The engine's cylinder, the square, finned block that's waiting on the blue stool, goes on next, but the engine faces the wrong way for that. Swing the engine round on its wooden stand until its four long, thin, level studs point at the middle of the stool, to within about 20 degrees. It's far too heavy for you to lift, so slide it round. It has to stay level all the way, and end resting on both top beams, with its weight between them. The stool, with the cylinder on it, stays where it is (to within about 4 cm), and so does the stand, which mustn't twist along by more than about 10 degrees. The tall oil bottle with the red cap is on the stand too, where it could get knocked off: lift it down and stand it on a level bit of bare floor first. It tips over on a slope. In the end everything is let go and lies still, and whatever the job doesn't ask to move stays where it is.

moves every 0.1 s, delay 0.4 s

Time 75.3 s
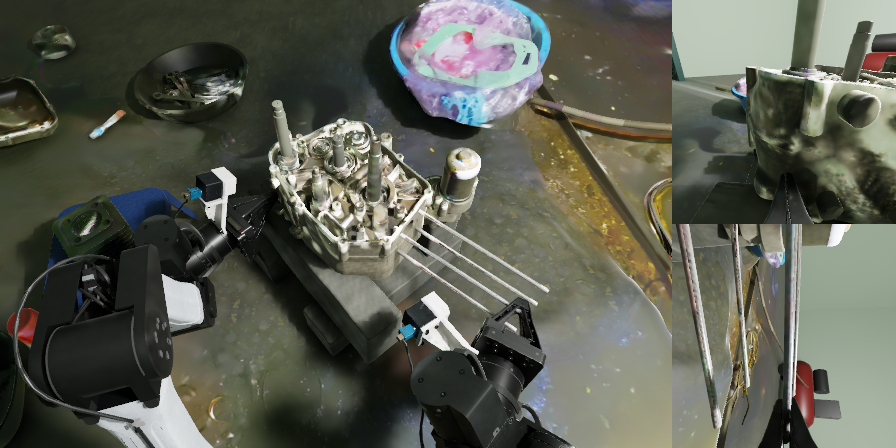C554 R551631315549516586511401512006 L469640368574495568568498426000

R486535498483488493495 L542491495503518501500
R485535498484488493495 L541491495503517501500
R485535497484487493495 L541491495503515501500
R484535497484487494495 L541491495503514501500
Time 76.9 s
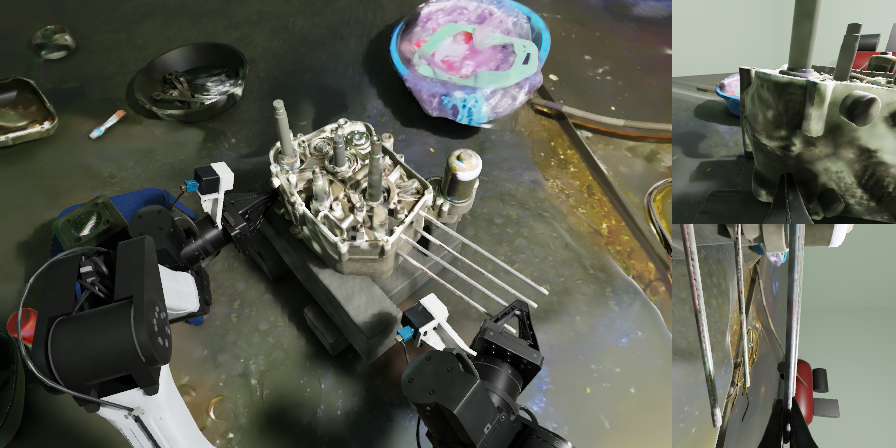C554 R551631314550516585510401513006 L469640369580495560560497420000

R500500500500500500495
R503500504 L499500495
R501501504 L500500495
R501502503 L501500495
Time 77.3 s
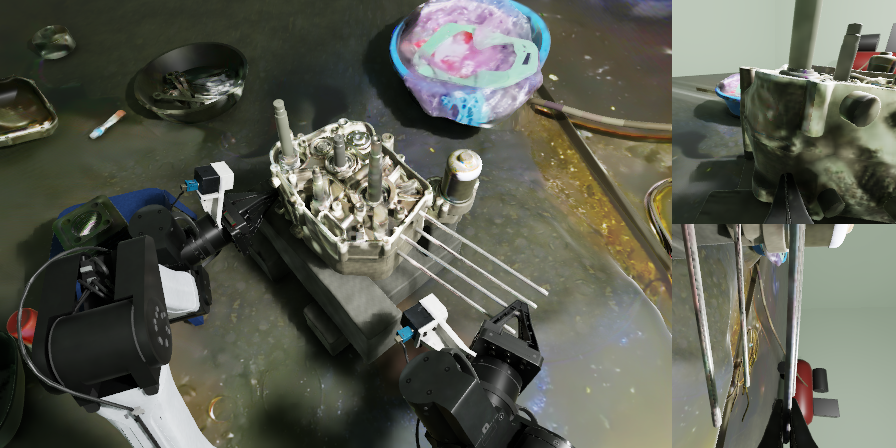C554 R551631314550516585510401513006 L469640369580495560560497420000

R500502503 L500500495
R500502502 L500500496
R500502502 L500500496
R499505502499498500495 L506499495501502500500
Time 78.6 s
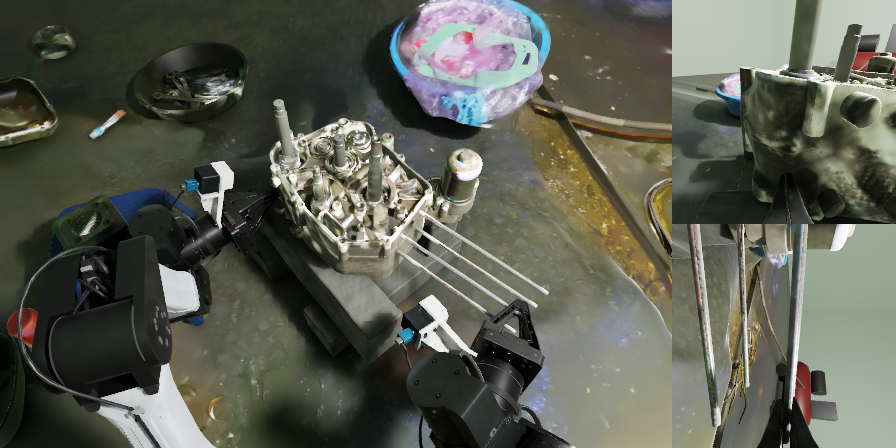C554 R551631315548516586508401514007 L469640369580495560560497420000

R484522501492488500494 L544491491505513501500
R484522501492488501494 L544491491505513501500
R483522500492488501494 L544491491505513501500
R483522500492488501494 L544491491505514501500
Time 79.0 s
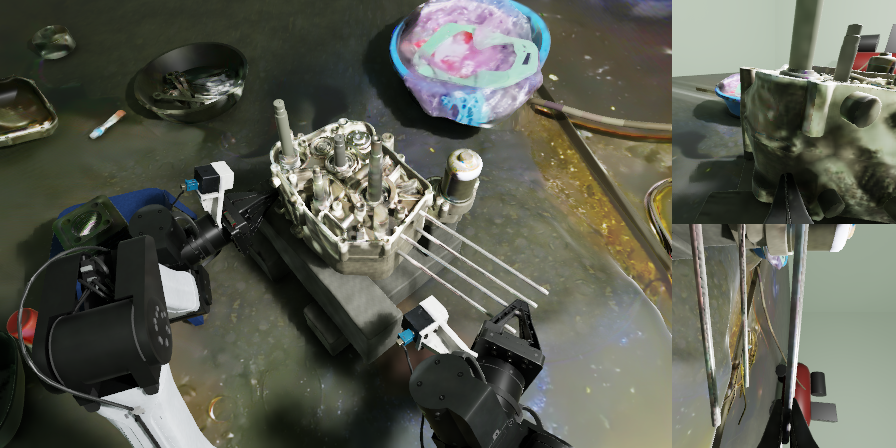C554 R551631315548516586508401514007 L469640369580495560560497420000

R483522499492488501494 L544491491505514501500
R482523499492488502494 L545491492505514501500
R482523498492488502494 L545491492505514501500
R481523498492487502494 L545491492505514501500
R481523497492487502494 L545491492505514501500
R480523497492487502494 L545491492505514501500
R480523497492487503494 L545491492505514501500
R500500500500500500494 L500500500500500500500
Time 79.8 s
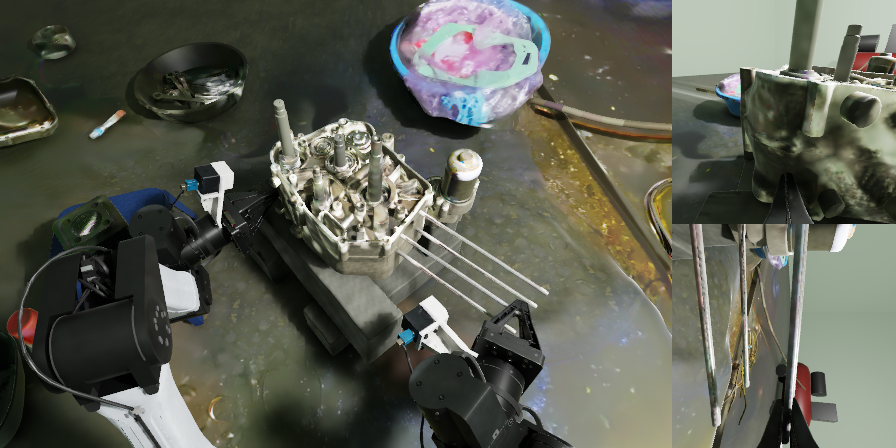C554 R551631315548516586508401514007 L469640369580495560560497420000

R500500500
R503500504 L499500496
R502500504 L500500496
R499501503500498501494 L500500496
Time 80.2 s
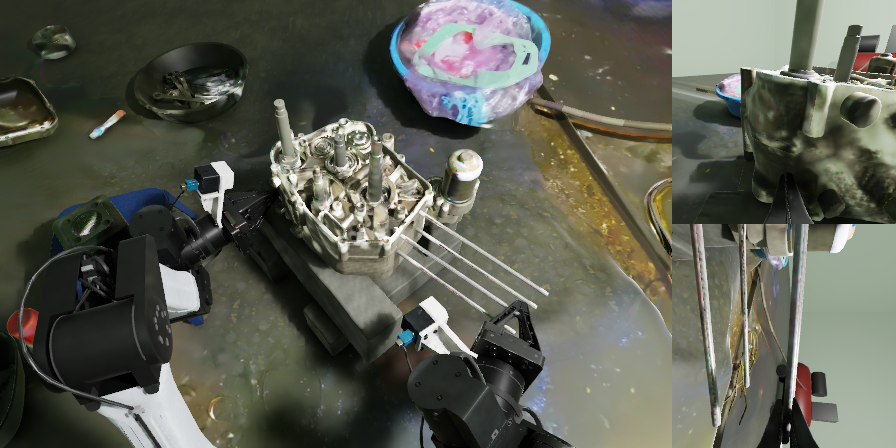C554 R551631314548517586509401514007 L469639369580495560560497420000

R498502502 L500500496
R497503502501497502494 L500500496
R496503502502497502494 L500500496
R496503502502497502494 L500500496
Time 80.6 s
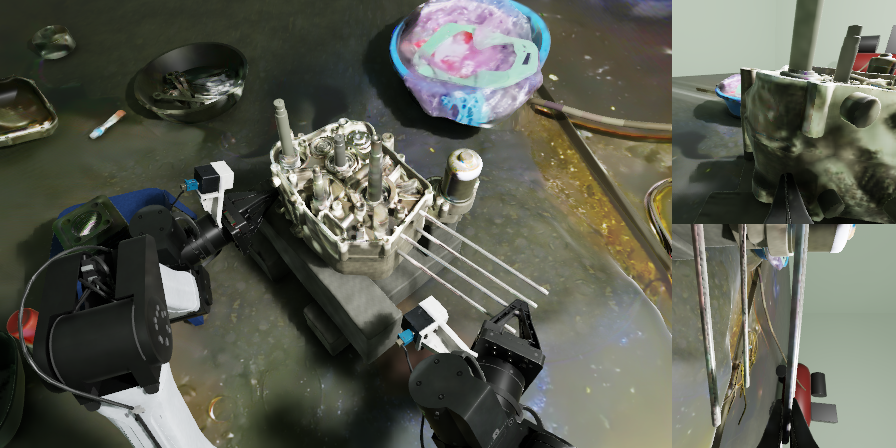C554 R551631315547517586508401515007 L469639369580495560560497420000

R497502502501498502494 L500500497
R497502502501498503494 L500501498
R496502502501498503494
R496502502501498503494
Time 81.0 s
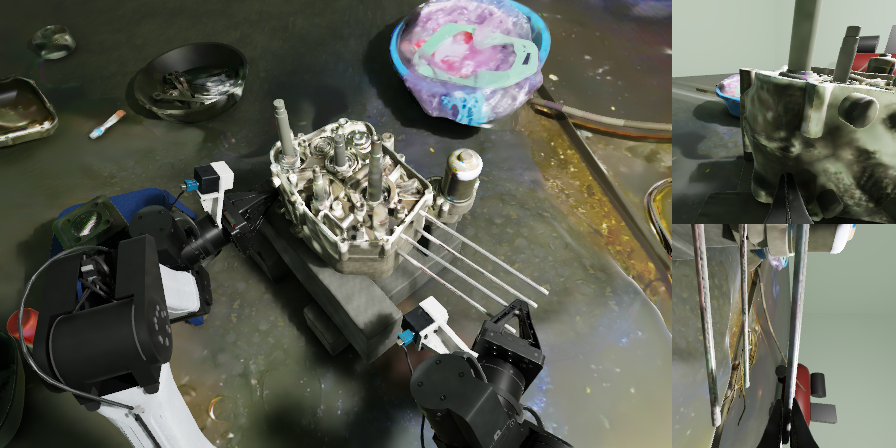C554 R551631315547516587508401514007 L470639368580495560559497420000

R497502502501498503494
R497502502501498503494
R496502502501498503494
R496502502501498503494
R496502502501498503494
R497502502501498503494
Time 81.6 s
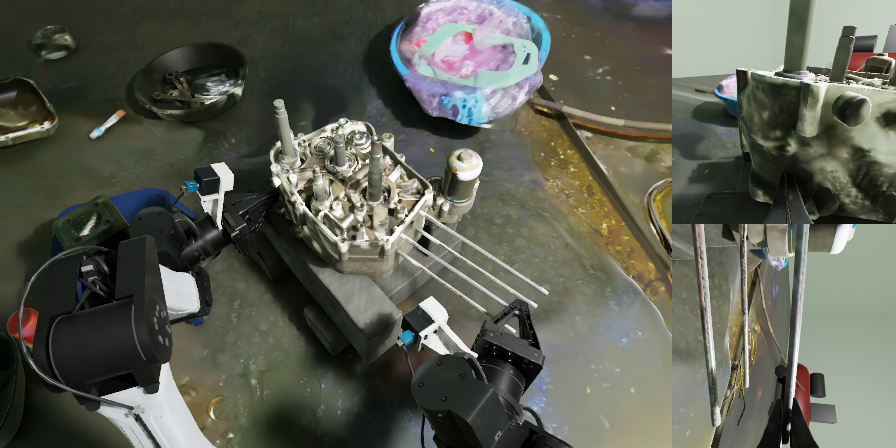C554 R551631315547516587508401514007 L470639368581495559559498419000

R497502502501498503494
R496502502501498503494
R496502502501497503494
R495502502501497503494
R494502502501497503494
R494502503501496503494
R495503503501497503494
R495503503501497503494
R494503502501496503494
R494503502501497503494
R494503503501497503494
R495503502501497503494
R495503502501497503494
R495503502501497503494
R495503503501497503494
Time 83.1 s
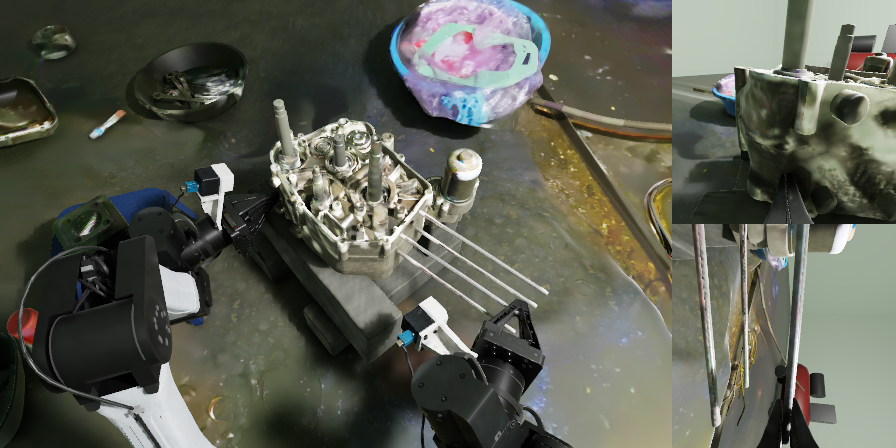C554 R551631315547516587507401514007 L470640368581495559559497419000

R495503502501497503494
R495503502501497503494
R495503503501497503494
R495503502501497503494
R494503502501497503494
R493503502501496503494
R493503502501496503494
R492503502500496503494
R492503502500496503494
R492503502501496503494
R492502503501496504494
R493503503501496504494
R493504502500496503494
R493503502500496503494
R493504502500496503494
R494504502500497503494
R494504502500497503494
R494504502500497503494
R494504502500497503494
R494504502500497503494
R494504502500497503494
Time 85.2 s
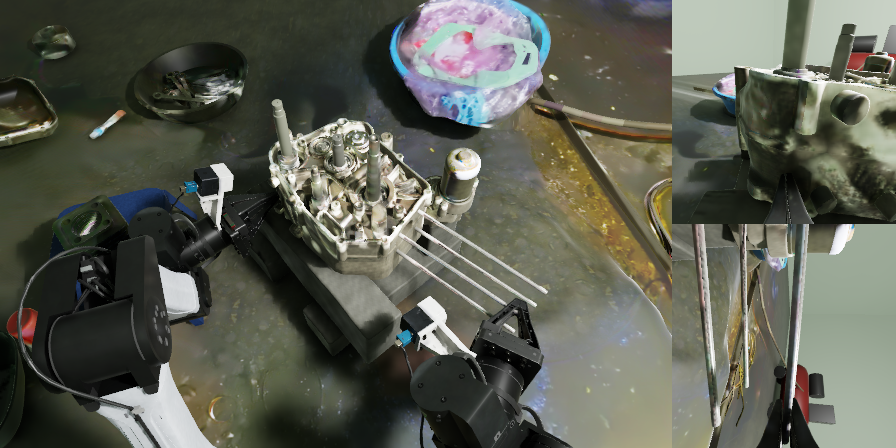C554 R550630315547516587507401514007 L469640368581495559559496419000

R494504502500497503494
R494504502500497503494
R493504502500497503494
R492504502500496503494
R491504502500496503494
R490503502500496503494
R491503502500496503494
R491503502500496503494
R491503502500496503494
R491504502500496503494
R491504502500496503494
R491503502500496503494
R491504502500496503494
R491504502500496503494
R491503502500496503494
R491503502500496503494
R491504502500496503494
R491504502500496503494
R491504502500496503494
R490508502498495502494 L506496499502501500500
R490512501496494501494 L511494499503503501500
R490517501494494500494 L517492498504504501500
R490521501492493499494 L522489498505505501500
R489524501491492498494 L527487497506506501500
R489529500489491497494 L532485497508507501500
R489533500487491496494 L537483496509508502500
R489537499485490495494 L543480496510510502500
R488536499485490495494 L542481496510509502500
R487535500485489494494 L540481496509509502500
R486535499485489494494 L540481496509509502500
R486535499485489495494 L540481496509509502500
R486535499485489495494 L541481496509509502500
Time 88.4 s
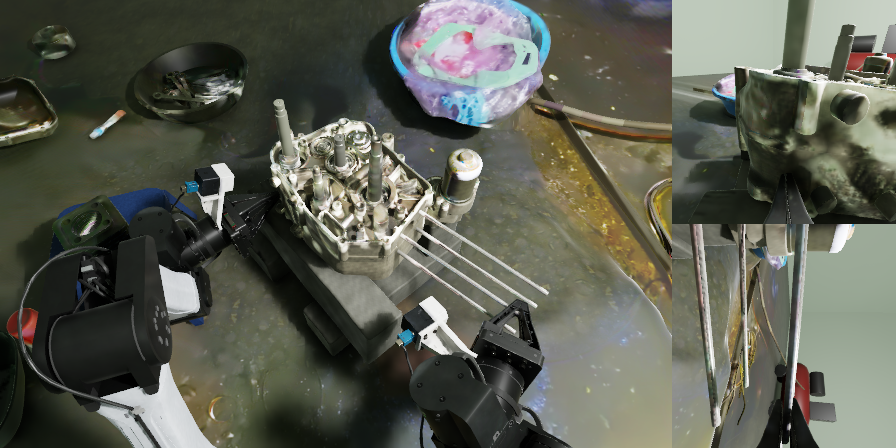C554 R551631315548516586508401514007 L470640368581495559559497419000

R486535499485488495494 L541481496509509502500
R485535499485488495494 L541481496509509502500
R485535499485488495494 L541481496509509502500
R485535499485488495494 L541481496509509502500
R485535498484488495494 L541481496509509502500
R484535498484488495494 L541481497509509501500
R484535498485488495494 L541481497509509501500
R484535498485488495494 L541481497509509501500
R500500500500500500494 L500500500500500500500
hold
R503500503 L498500497
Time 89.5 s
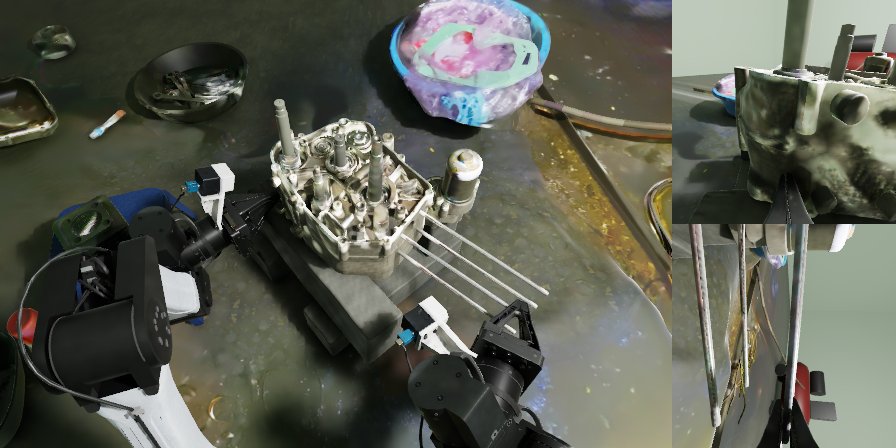C554 R551631315549516586508401513007 L470640368581495559559497419000

R503501503 L499500497
R503501503 L499500498
R502501503 L499500498
R502501503 L499500498
R502501503 L499500498
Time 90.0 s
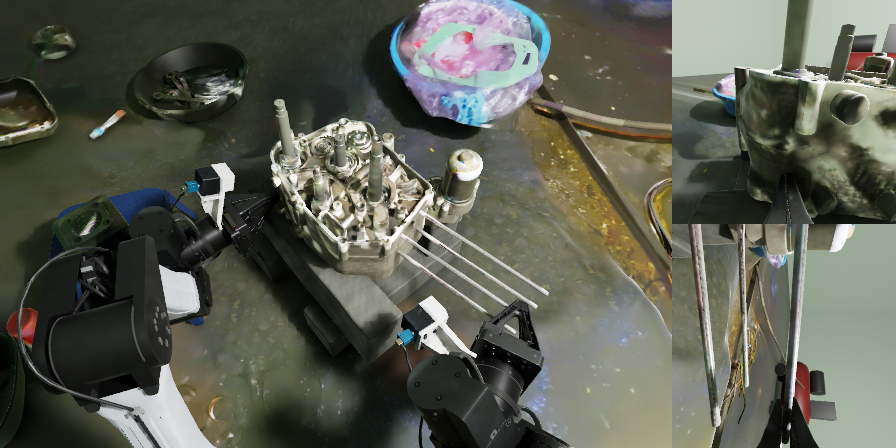C554 R551631315548515586508401513007 L470640368581495559559497419000

R502501503 L499500498
R501501502 L499500498
R500501502498498500494 L499500498
R499501501498498499494 L499501499
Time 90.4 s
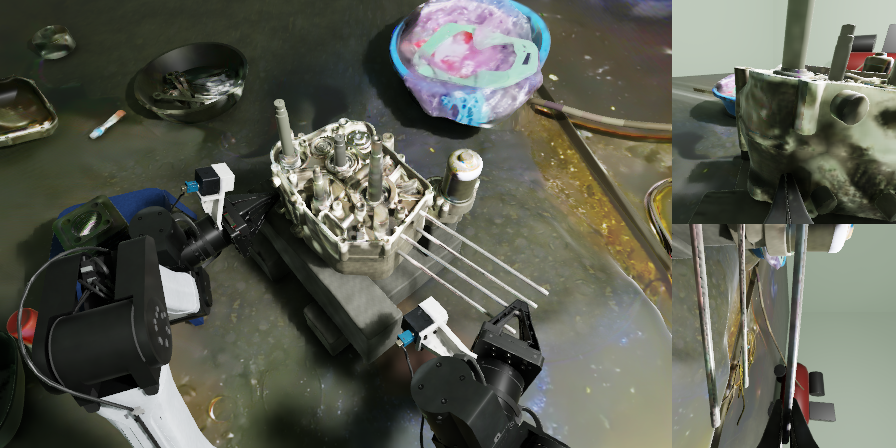C554 R551631315548515587507401513007 L470640368581495559559497419000

R498501501498497499494 L499502499
R498502500498497499494 L499502499
R498502500498497499494 L499502499
R498502500498497499494
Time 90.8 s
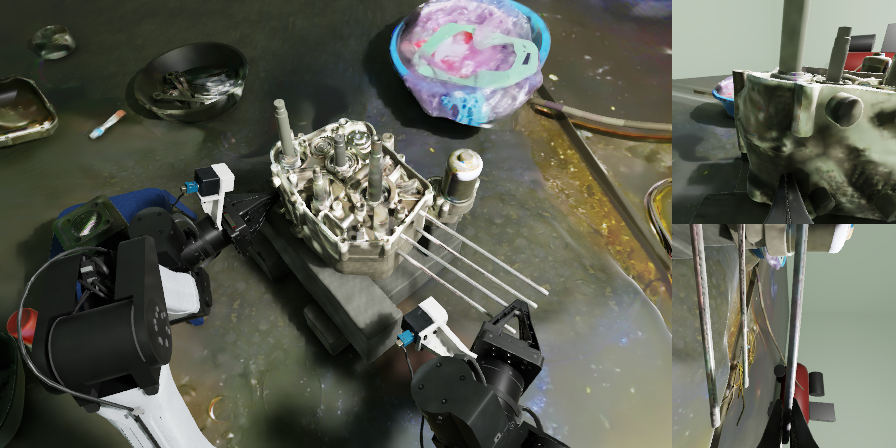C554 R551631315548515587507401513007 L470639367581494558558499419000

R498502500498497498494
R497502500498497498494
R497503499498497498494
R498503499497497498494
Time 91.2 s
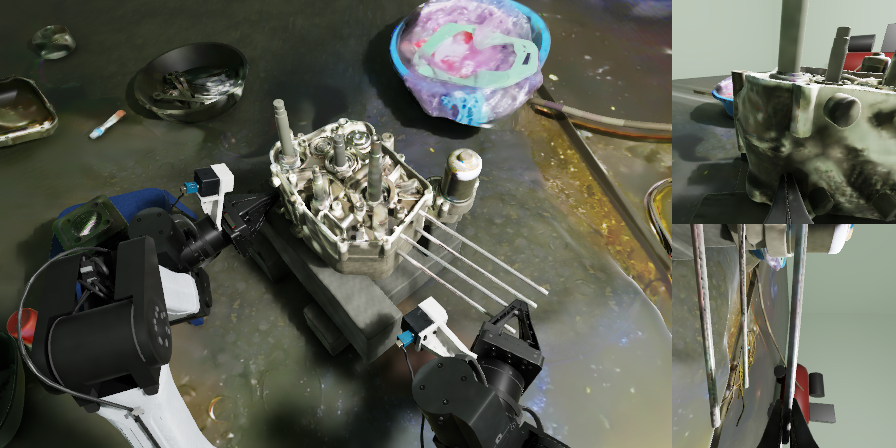C554 R551631315547515587507401513007 L470639367581494558558499419000

R497503499497497498494
R497503499498497499494
R497503499498497499494
R497503499498497499494
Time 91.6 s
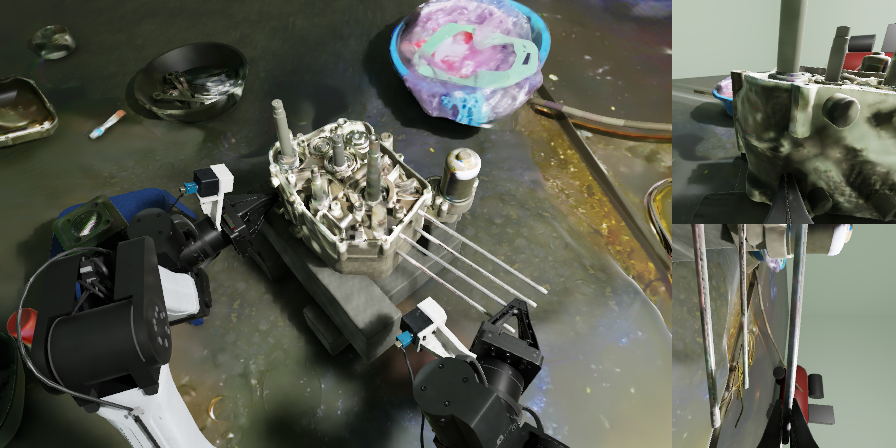C554 R550630315547515587507401513007 L470639367581494558558498419000

R497503499498497499494
R497503499498497499494
R497503499498497499494
R497503499498497499494
R497503499498497499494
R497503499498497499494
R497503499498497499494
R497503499498497499494
R497503499498497499494
R497503499498497499494
R497503499498497499494
R497503499498497499494
R497503499498497499494 L499499502
R497503499498497499494 L499499503
R497503499498497499494 L498499503
R496508498495496497494 L507496503502499500500
R496514498493495496494 L515492504503500500500
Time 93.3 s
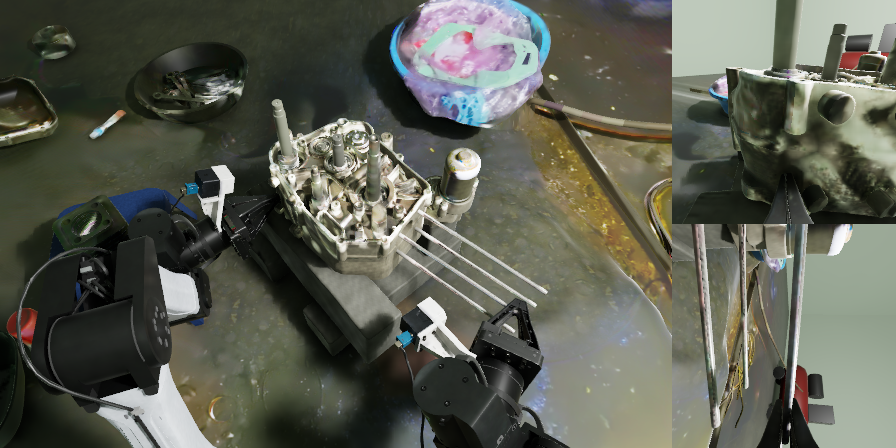C554 R550630315547515587506401513007 L470640367582495557557497418000

R495520498490495494494 L523489504504501500500
R495525497488494493494 L530486505505502500500
R494531497485493491494 L538483506507503500500
R494536496483492490494 L545480507508504500500
R500500500500500500494 L500500500500500500500
R500500500500500500494 L500500500
L498501499
hold
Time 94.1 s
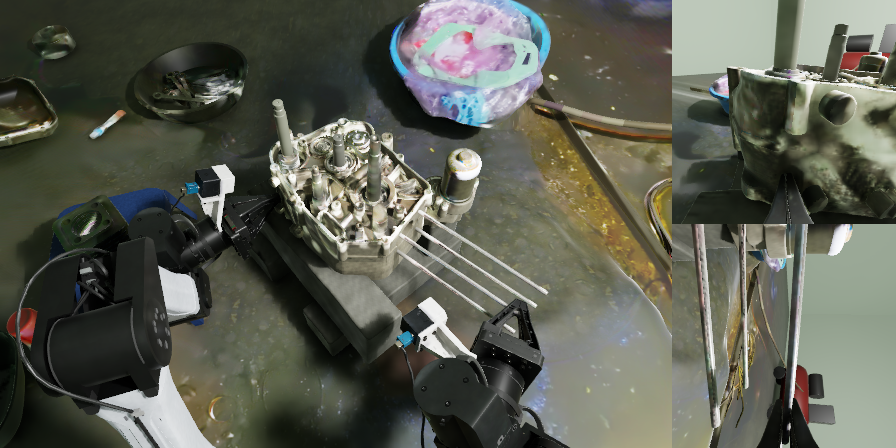C554 R551631315547515587507401513007 L470640367582495557557497418000

R500502500499500499534 L493502496
R500502500499500499534 L486502492
R502500499501501502525 L478500486
R510493497507507507500 L470496483501498502500
R509489492506509511500 L474482481500495506500
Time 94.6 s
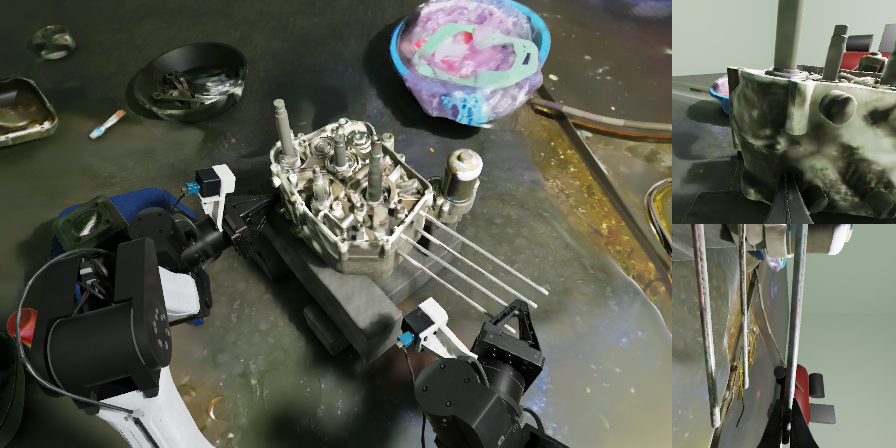C554 R550631315546515587506401514011 L470640366582495557557497418000

R505488488503510514500 L484470481499493509500
R504486488501509513500 L493471486499494509500
R505488487501509512500 L495483491495493508500
R510493486501510510500 L493499497490492506500
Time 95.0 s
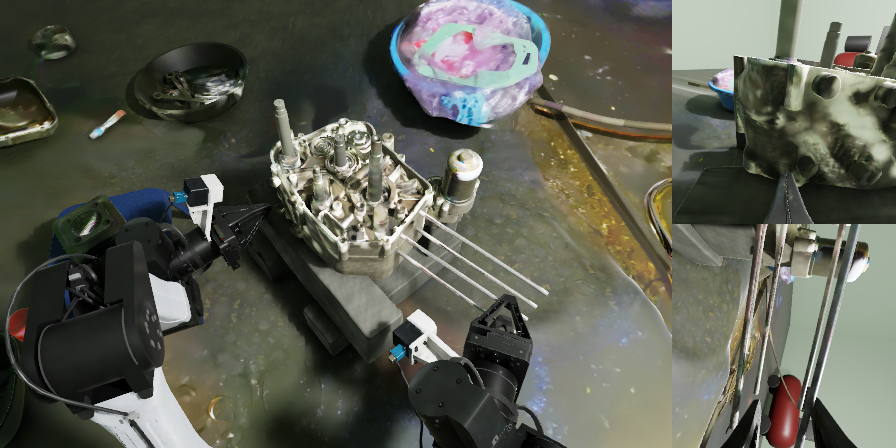C554 R548634315542520589499403522039 L464640361581498558558493419000

R509493487501509509500 L491499500490491506500
R508491490502508508500 L491492501494492507500
R507491491503507508500 L491491501496493506500
R506491493504505507500 L492495502497494505500
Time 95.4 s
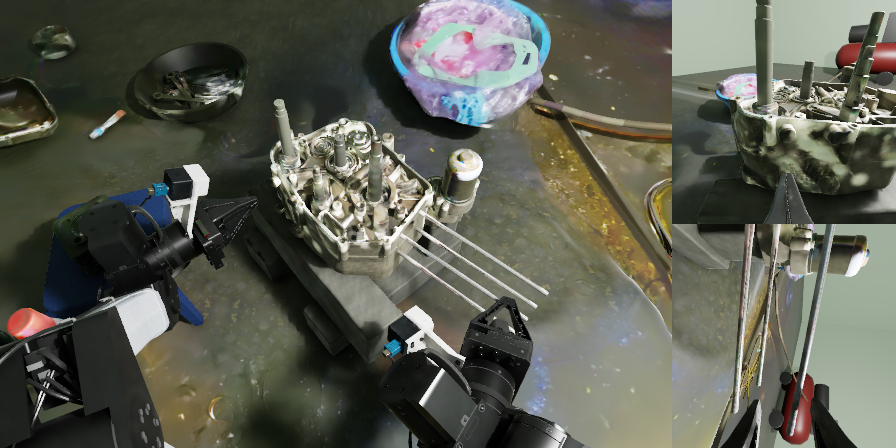C554 R546632312543529586508404528039 L465629355579504561561498421000

R503490493503505508500 L492498503498495504500
R502490493502505509500 L492498505500496503500
R500489492500505509500 L492495506502497503500
R501490491500506510500 L493493506503497503500
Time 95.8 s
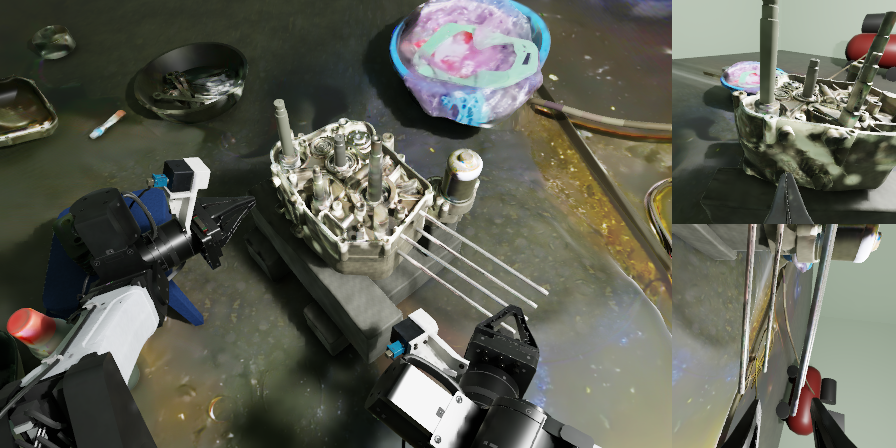C554 R547632310545533583512406531039 L464627354576512564565496424000

R502491492501505508500 L492492507504497503500
R504493495502505506500 L493493506504497503500
R505494497504504505500 L495496504503498502500
R504492499505504504500 L497498502
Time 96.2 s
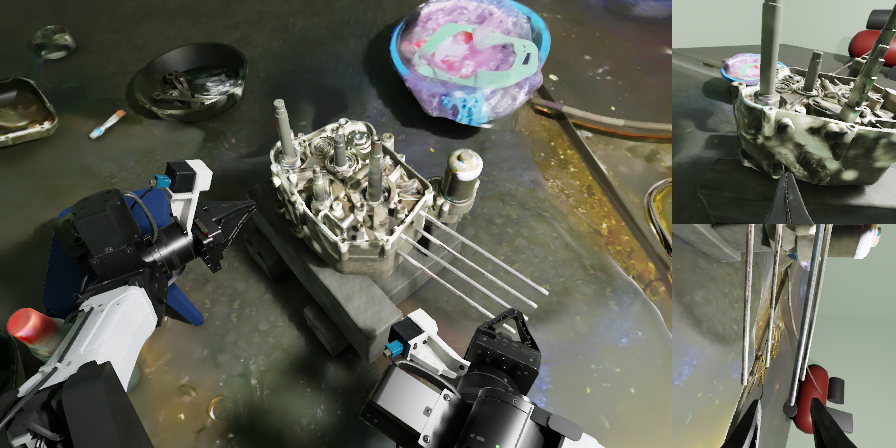C554 R546630308545538581517408534039 L464628354575514564566494425000

R503492500505503504500 L499498501
R503491500505503504500 L499498501
R502492501505502503500
R502493501504502502500
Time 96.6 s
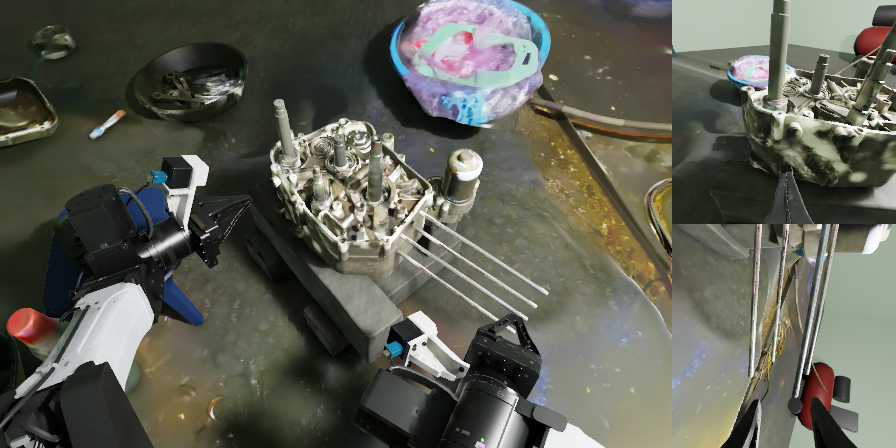C554 R546631307546541579519409536039 L463627355573514566567497426000

R501495501503501501500
R501496501
R501497501
R501498501
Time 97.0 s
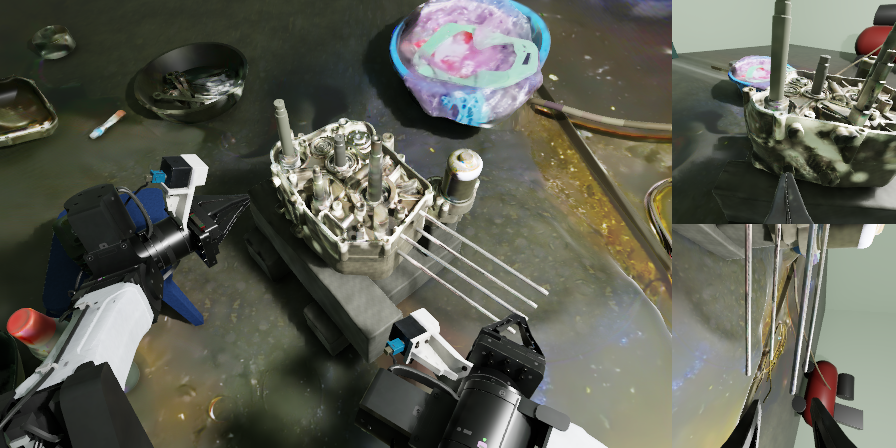C554 R547630306546541579523409534039 L462626355573514567568498426000

hold
hold
hold
hold
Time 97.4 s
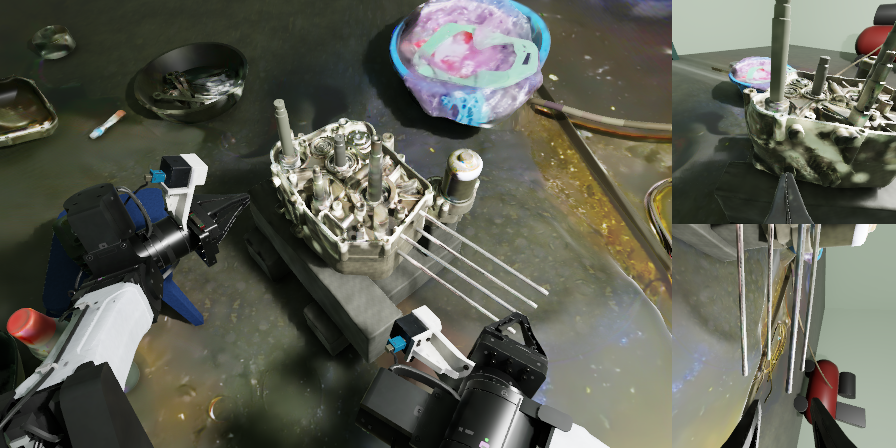C554 R547629307546540579524408533039 L462626355573514567568499426000

R500486502498497504539 L507494491494499500534
R502472504495494508539 L514488483489497501534
R502462505494492512521 L520484477485496501523
R500461507492488514500 L524483472482495502500
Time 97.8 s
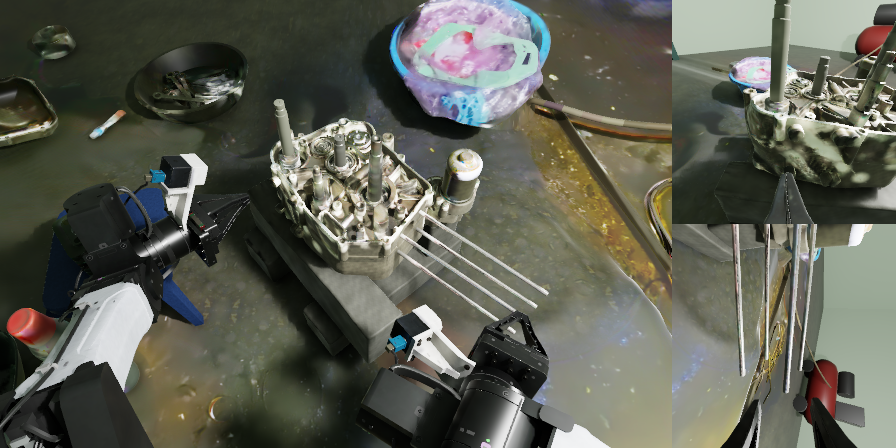C554 R547629307546539580523408532039 L462626355573514567568499426000

R495466509489484513500 L525491470477494501500
R490474511489483512500 L520500473476493501500
R490483516493481515500 L521502471473492500500
R491492521496480519500 L523503469471491499500
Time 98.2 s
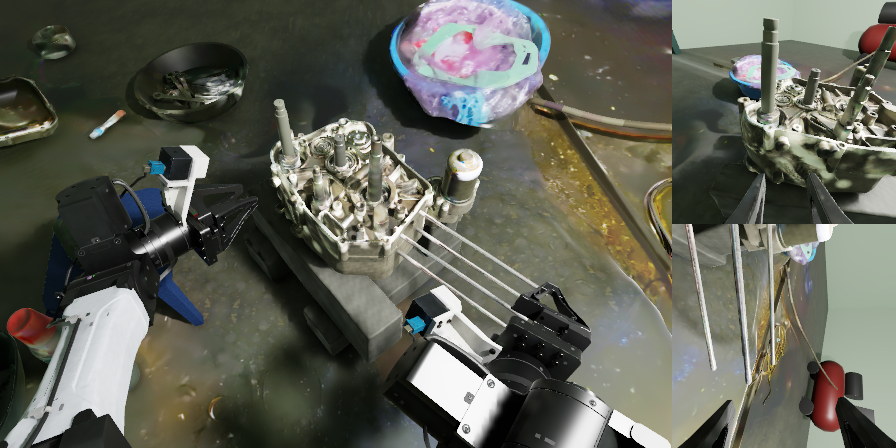C554 R552616307540544580534411531077 L467618350571519568570497428033

R490496521499481518500 L520504473474491498500
R485493528504478521500 L522508472475490494500
R483490533508475524500 L525514472475488489500
R485489529509479520500 L520515479479490490500
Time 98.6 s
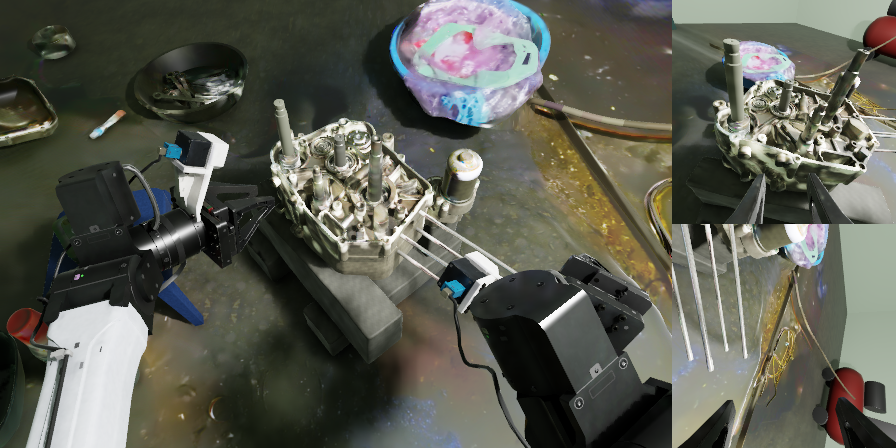C554 R558610309533556576544419540077 L475612343567532567573486433033

R484488533510477521500 L522518479480489488500
R483487536511475523500 L523520482479488486500
R496485537512479527500 L530522478477487483500
R498482538514479528500 L532516478479486481500
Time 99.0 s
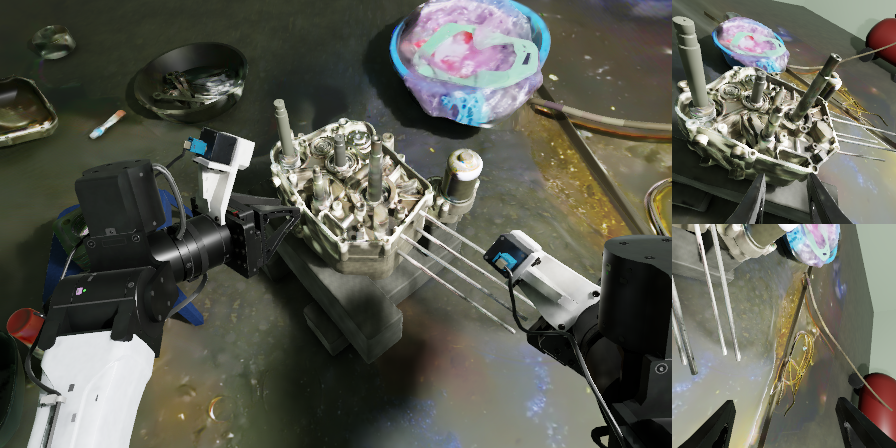C554 R564610313521561577558429540077 L485610334567538564574471440033

R495478537516478528500 L530512481480483481500
R494476535516478527500 L529512484480482481500
R488480534515477526500 L528512486480481481500
R483485532513476526500 L527513487481480480500
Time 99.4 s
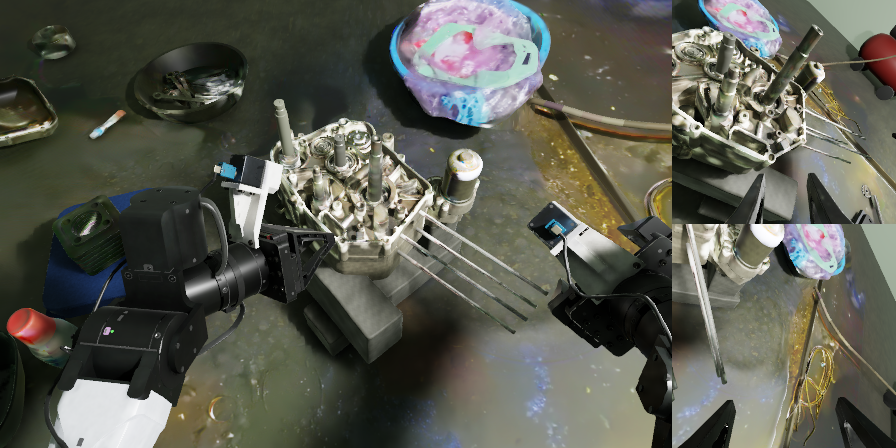C554 R567612321500561579570444544078 L495614326568540561573451452033

R478489529511475525500 L524515490483480478500
R479490528510475525500 L522516492486480477500
R480491527509476524500 L520516495488481475500
R480492525509476525500 L520513496490481474500
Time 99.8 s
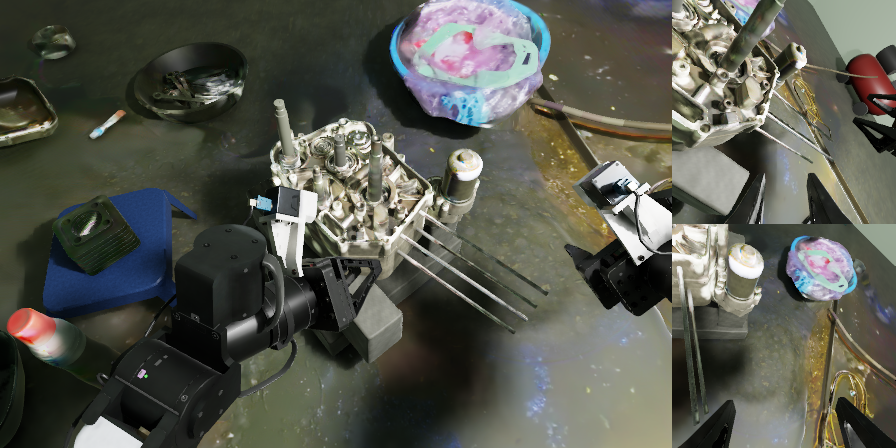C554 R569613331475554580577461551078 L508616317570540560566432468033

R480493524509476525500 L521510495492482472500
R480494523508476526500 L521508495493482471500
R471498523507478525500 L521507496494483471500
R463501523506479525500 L520506497494483471500
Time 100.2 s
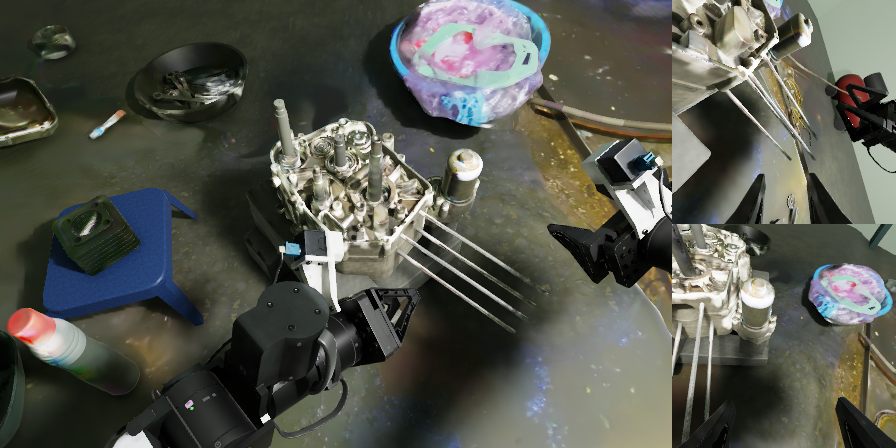C554 R567615339453547575575477562078 L517622311570536562556419483033

R466498515506484520500 L512502501495485477500
R469501514505487519500 L515500500497485476500
R473504512503490518500 L518499499499485476500
R478503511502491516500 L517502499499487480500
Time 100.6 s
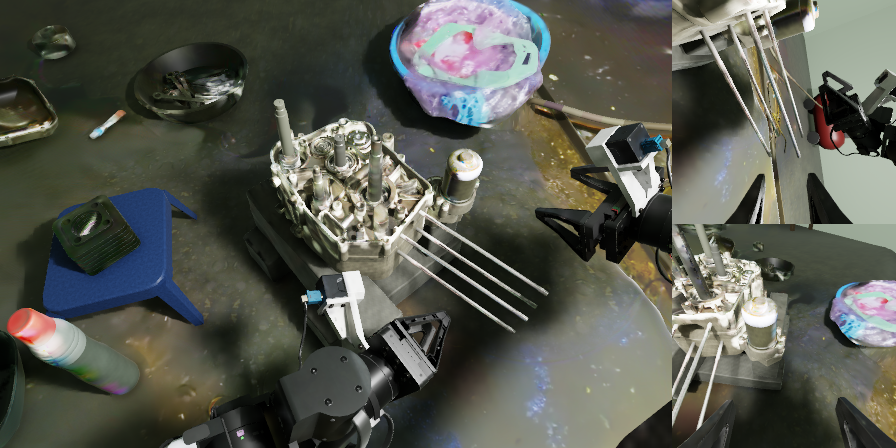C554 R561619349431534564565491575078 L527627306570523567535407495033

R484499507502492512500 L515504501501489484500
R491495503503494510500 L509497504502489485500
R493494499503495509500 L509495504503490487500
R492495497502494508500 L507497501502493490500
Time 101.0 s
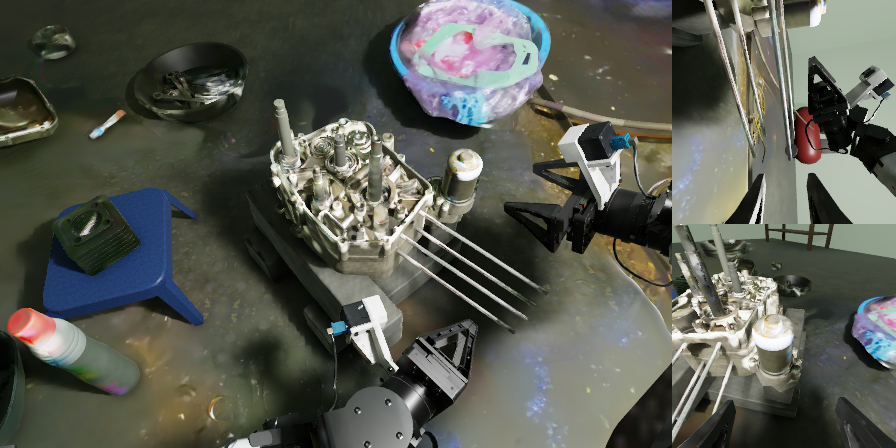C554 R553622353423525558560498580078 L536631304567514573521402500033

R492496496502494508500 L506494501503494491500
R492496495502494507500 L506493501503495492500
R492496496502494507500 L507496500503495495500
R494498496501496506500 L507498500502496497500
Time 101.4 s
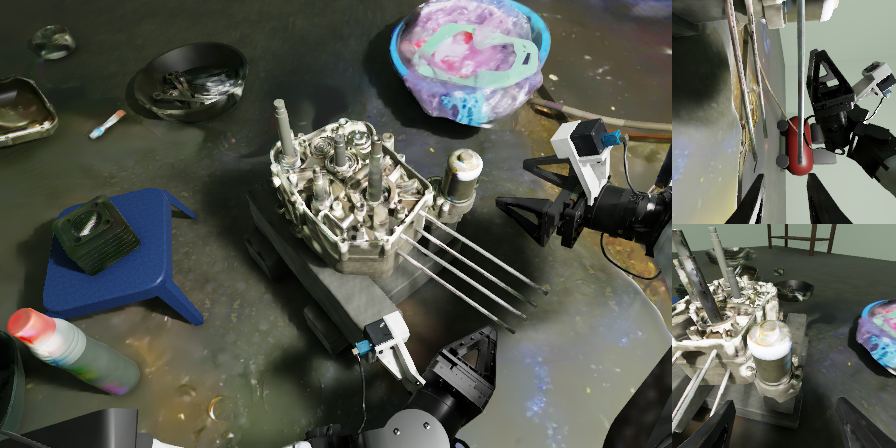C554 R553622355422523559560498580078 L540633305562507578513401499033

R495499497500497504500 L507499499502496498500
R498499498 L507502499502496498500
L506504499502497499500
L502504499
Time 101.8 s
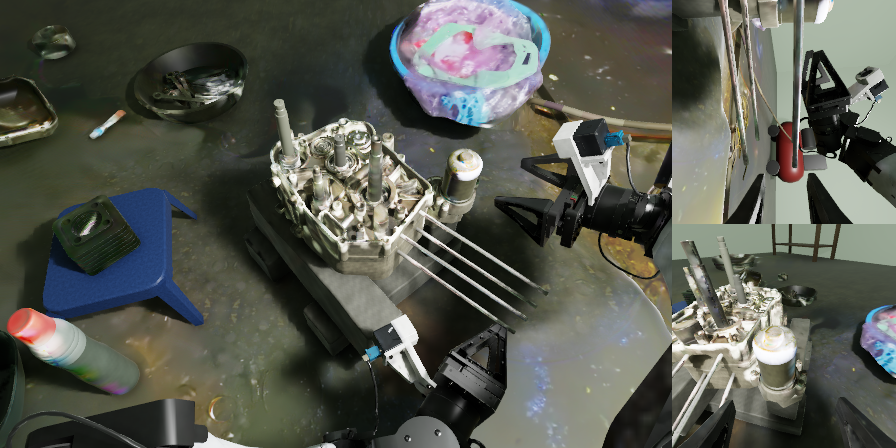C554 R551621354419518556557500582078 L543631306559501580506400497033

L499502499
L499502498
L499504498
L500505498
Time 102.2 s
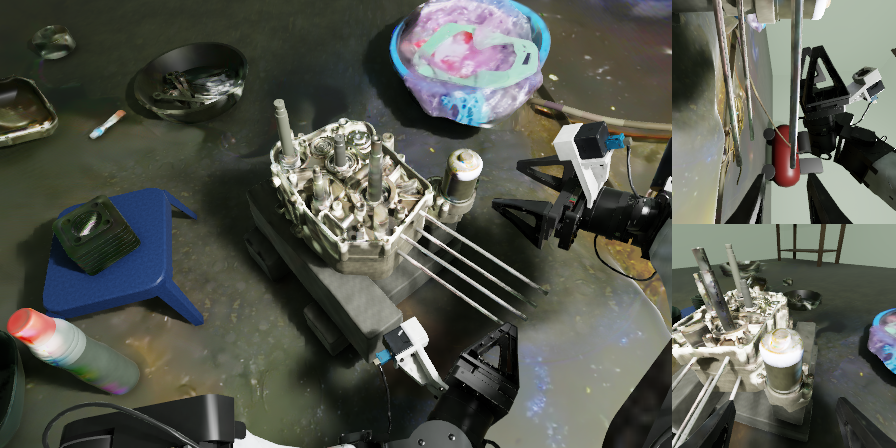C554 R551621354418516555556501583078 L545631306558498582504400495033

R501499501 L500505498
R501499501 L500505499
L499503499
L499503500
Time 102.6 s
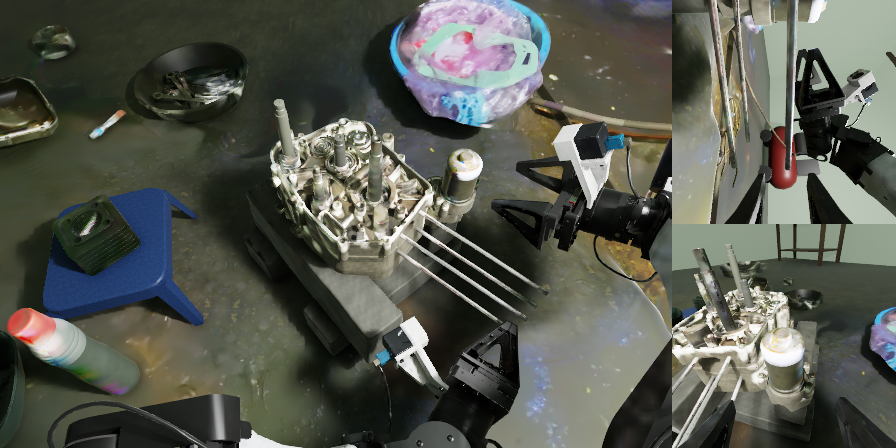C554 R551621354418517555556502583078 L545630306557497582502400495033

L499502500
hold
hold
hold
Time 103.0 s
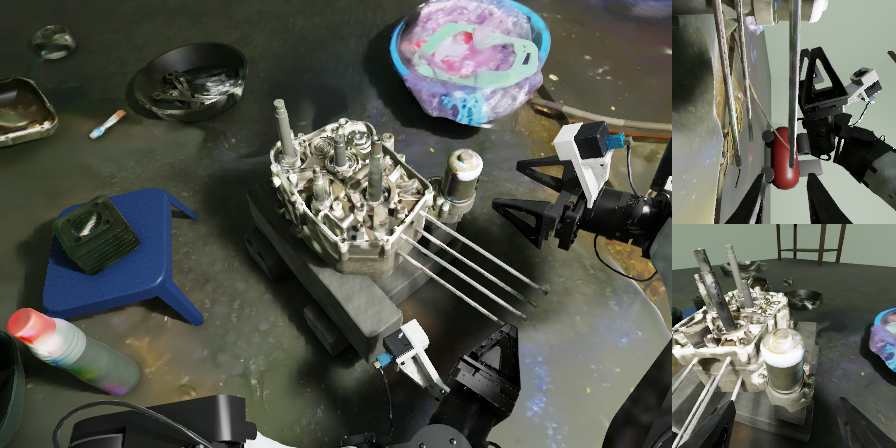C554 R551621354418517555556502583078 L545631306556498582504400494033

hold
hold
hold
hold
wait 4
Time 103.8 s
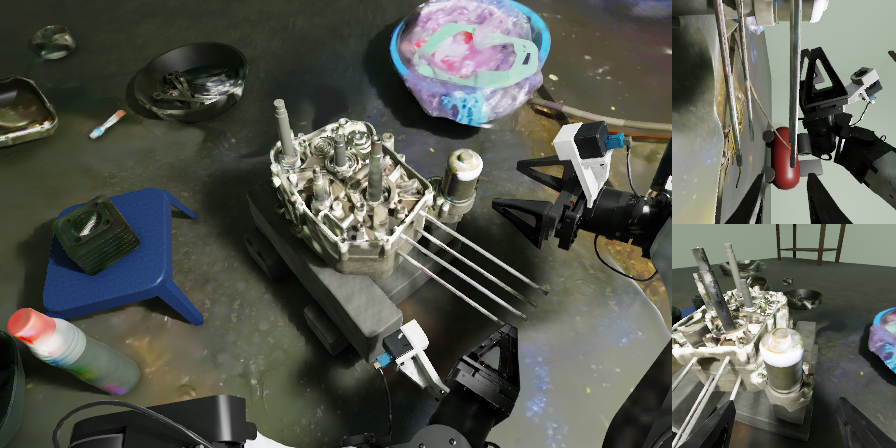C554 R551621354418517555556501583078 L545631306556498582504400494033

R492501506502500500500 L503498504501499499500
R484502512503500499500 L506497509502497498500
R477504516 L510495512503496497500
R475503517503501499500 L512491515504495495500
R485498512503502499500 L509486512503496494500
R488498511503503499500 L507485511503496494500
R489497510503503500500 L505485510503496494500
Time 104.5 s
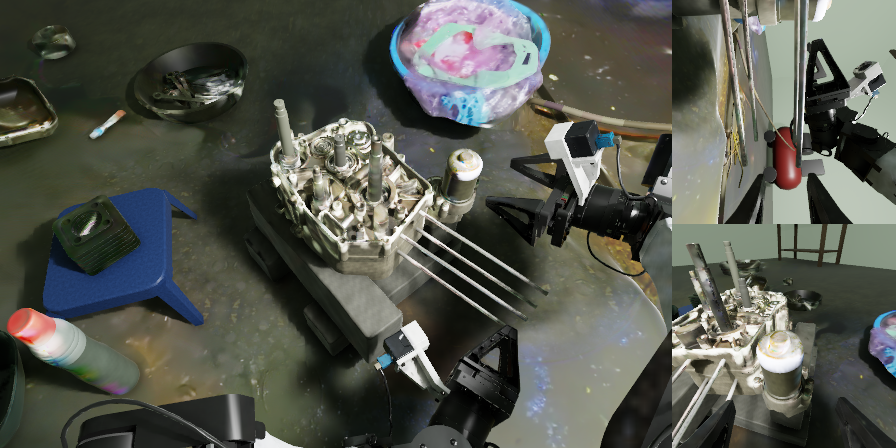C554 R546623357417517554554500584078 L546634307556498583506400494033

R486500510503502500500 L506487511503496495500
R489501506 L505490509502497496500
R492501506 L504490508502497496500
R494503506 L504490508502497496500
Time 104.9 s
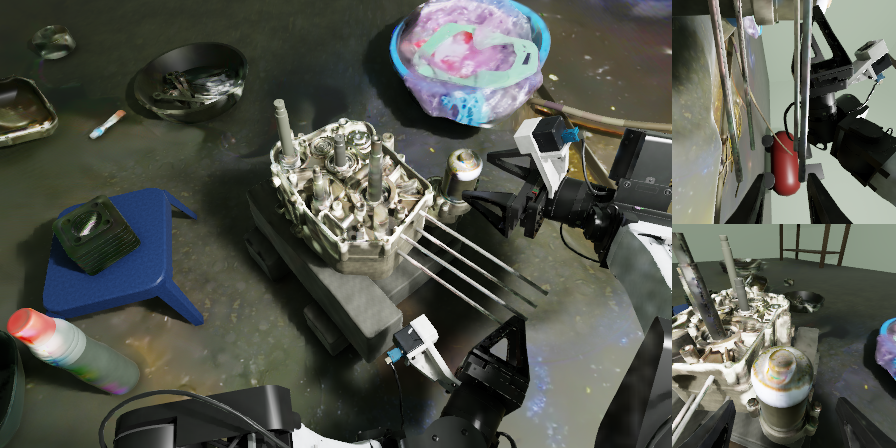C554 R541623361418517555555496584078 L549632310553494584503400491033

R493505505 L505491508502497496500
R492507505499501501500 L504492509502497496500
R493509505 L504492508502497496500
R493510506498502501500 L504492508502497496500
